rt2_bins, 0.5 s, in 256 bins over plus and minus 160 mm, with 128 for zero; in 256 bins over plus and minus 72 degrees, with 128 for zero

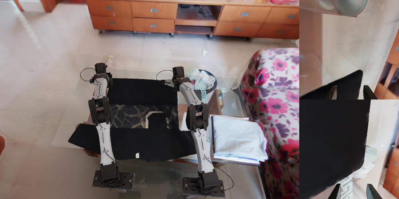R 646 -109 35, 62 -7 -78, 78 -4 62, 36. L 640 379 31, 61 3 -79, 79 12 60, 36. Camera -135 38 975, 56 4 -83, 7 -100 0

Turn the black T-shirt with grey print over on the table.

0 72 120 189 128 127 128 155 72 124 188 128 127 128 156
